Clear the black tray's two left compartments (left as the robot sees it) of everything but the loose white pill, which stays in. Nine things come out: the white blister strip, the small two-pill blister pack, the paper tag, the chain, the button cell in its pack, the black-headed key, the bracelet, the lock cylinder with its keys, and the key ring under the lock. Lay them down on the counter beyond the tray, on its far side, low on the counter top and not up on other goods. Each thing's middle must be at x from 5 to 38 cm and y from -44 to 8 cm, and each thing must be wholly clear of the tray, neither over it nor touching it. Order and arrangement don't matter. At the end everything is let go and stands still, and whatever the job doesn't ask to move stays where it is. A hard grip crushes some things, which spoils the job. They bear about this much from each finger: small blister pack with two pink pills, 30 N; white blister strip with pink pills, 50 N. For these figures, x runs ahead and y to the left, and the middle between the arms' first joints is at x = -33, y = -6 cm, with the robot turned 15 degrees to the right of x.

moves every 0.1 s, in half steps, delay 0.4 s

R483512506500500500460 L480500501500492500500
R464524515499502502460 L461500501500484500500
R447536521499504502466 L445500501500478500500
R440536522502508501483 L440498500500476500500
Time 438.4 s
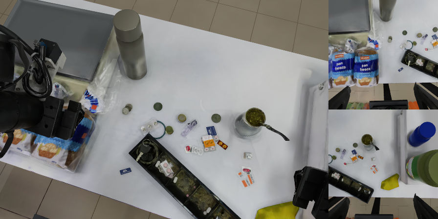C568 R568618263514587546596500471092 L448622299515590540595499468092

R439536519502512500492 L444496499502478500500
R441536518502516500500 L448496498502480500500
R456528514502516500500 L460496497502484500500
R457530516502516501500 L462496497502484500500
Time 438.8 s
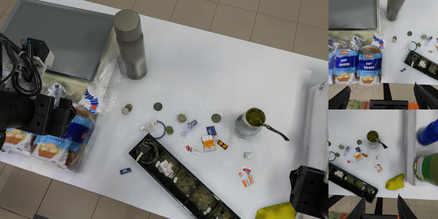C568 R560625267510589544597502474037 L441622300511591541598499478092

R451532520504516501500 L463496498502484500500
R447534521502514501500 L461496499502484500500
R447536521502516500500 L473496498502490500500
R447540527502516500500 L485496499
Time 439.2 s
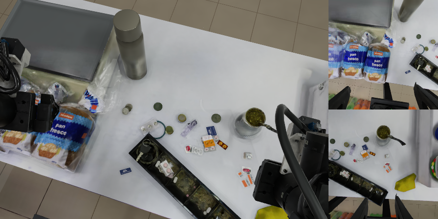C568 R549632270510590542596502472037 L434622300506591542599498488092

R447546527500514500500 L494496501
R447548527498516500500 L496496501
R445546527500516502500 L496496501
R447544527500514502500 L496496501
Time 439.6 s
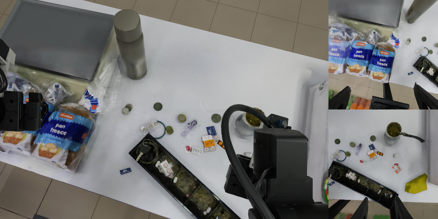C568 R538638274510590543596503471037 L430622299504591542600498495092

R446546525500514500500 L496496501
R445546527500514500500 L496496501
R445546527500512500500 L498496500
R445546527500512500500 L500496502
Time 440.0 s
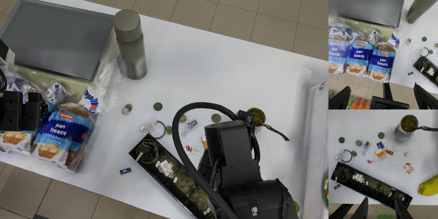C568 R527646278510591541595504468037 L429622299504591542600498495092

R443546528502512501500 L502496501
R443544528502512501500 L502496501
R443544528502512501500 L500496502
R439542531502512500500 L500496502
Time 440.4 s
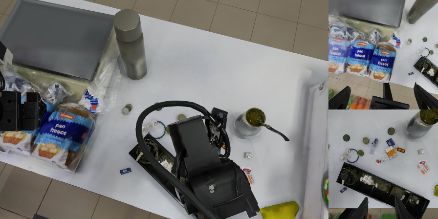C568 R515655282510592538594505465037 L429622299503591542600498496092

R440536533504510501500 L502496501
R435530540507510503500 L502496501
R436522544509510504500
R438520543509510504500 L500496502
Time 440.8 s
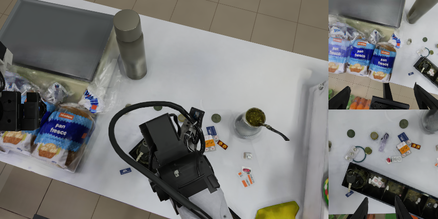C568 R506663285510593535593504463037 L429622299503591542600498496092

R455510535509508502500
R462508531509508502500
R467504533509506502500
R468506532508506500500
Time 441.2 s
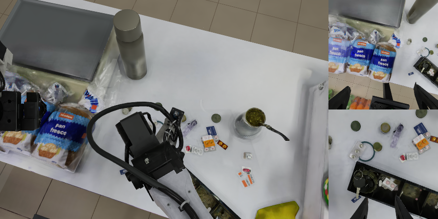C568 R496671288510594533592504461037 L429622299503591542600498496092

R472506529506504501500
R473502527508504500500
R477500526508504500500
R477498524508504500500
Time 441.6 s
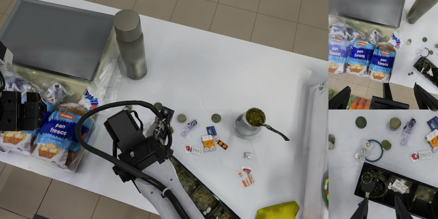C568 R492675291511594532591504459037 L429622299504591542600498495092

R479498525508504500500
R479498523508502500500
R481496523508502500500
R483492523508502500500
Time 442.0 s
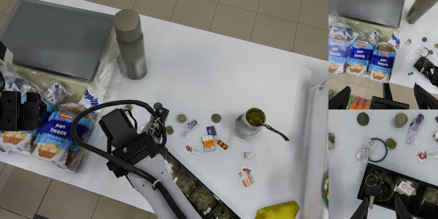C568 R489678292511594531591503458037 L429622299504591542600498495092

R487490522510502500500
R488488519508502500500
R490488517508502500500
R490488517508502500500
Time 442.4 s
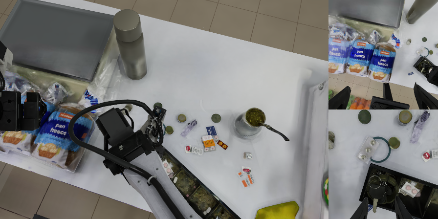C568 R488679293511594531590503457037 L429622299504591542600498495092

R492490516508500500500
R492490516508500500500
R491490514508500500500
R491490514508500500500
R493490514508500498500
R493490514508500498500
R493490514508500498500
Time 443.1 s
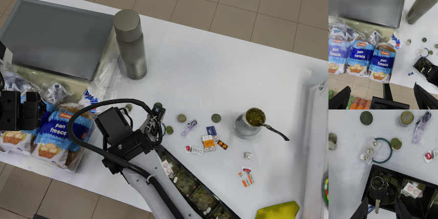C568 R487679293511594531590504457037 L429622300504590543600498495092

R493490514508500498500
R493490514508500498500
R493490514508500498500
R493490512506500501500
R494494510
R497496507
R499498504
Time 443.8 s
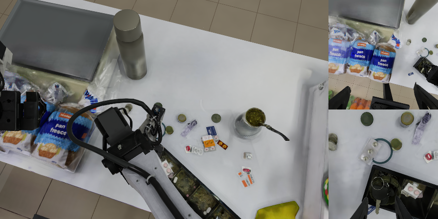C568 R487679294511594533590504457037 L429622300504590543600498495092

R497498505
R499498504
R499498504
R499498504
R499498504
R499498504
R495506505498500499500
R493514506495500495500
R496524501492500494500
R503526493492500494500
R504522491493500496500
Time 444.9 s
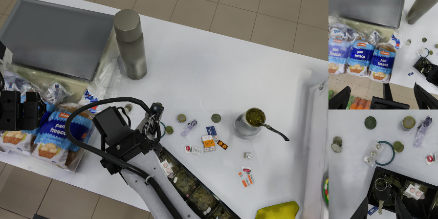C568 R486678296511593534590505457037 L429622300504590543600498495092

R504514493495500495500
R504516493493500496500
R506518490493500496500
R506518490493500496500
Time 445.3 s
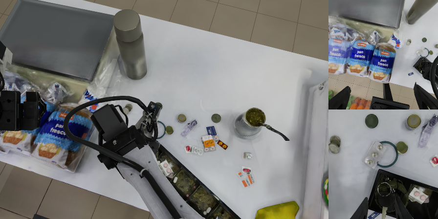C568 R485681296513594532590502457037 L429622300504590543600498495092

R504512491495500497500
R504510491
R504508491
R504508491
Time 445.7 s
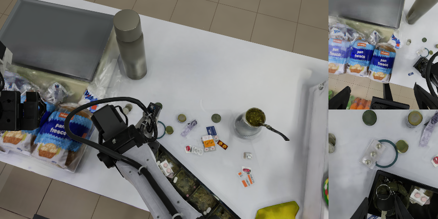C568 R486683296514594531590500457037 L429622300504590543600498495092

R504508491
R504508491
R504508491
R504506491
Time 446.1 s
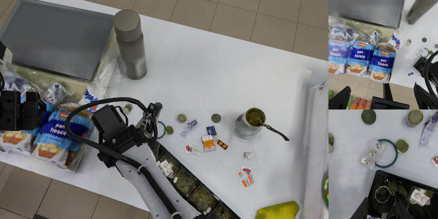C568 R486684296514594530590500457037 L429622300504590543600498495092

R504506491
R504506493
R504506493
R504506493
R504506493
R504506493
R503506493
R503506495
R503504495
R503504495
R501504496
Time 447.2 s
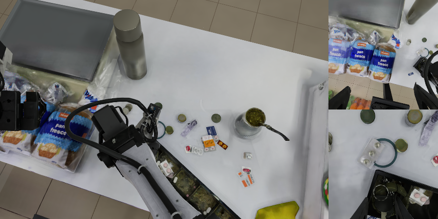C568 R486684295515594530590499457037 L429622300504590543600498495092

R501504496
R501504496
R501504496
R501504496
R501504496
R503504495
R503504495498500499495
R503504495498500499495
R501504498498500500492
R501502498500500500492
R500500498500500500492
R501502498500500500492
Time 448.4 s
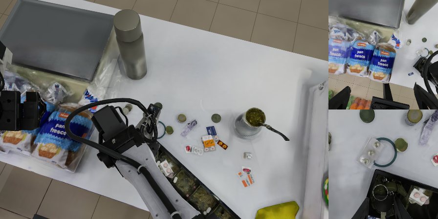C568 R486684295515594529590498457032 L429622300504590543600498495092

R502502500500500500495
R502502500500500500495
R501502498500500500506
hold
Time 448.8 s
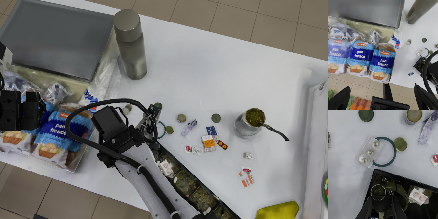C568 R486685295515595529590498457027 L429622300504590543600498495092

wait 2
R500492500502500501500
R499482502503500503500
R497468505507500504500
R495456505510500508500
R496440507512500509500
R494426510515500513500
R498422517517500510500
R505424523514500507500
R518438543513500503500
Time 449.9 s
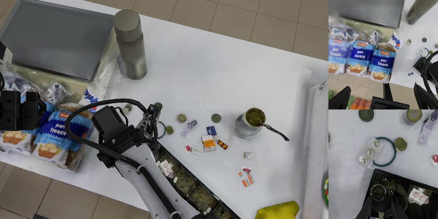C568 R486684295515594529590499457027 L429622300504590543600498495092

R524442566517498502500
R539452587518498500500
R551466595518496496500
R538480575513496495500
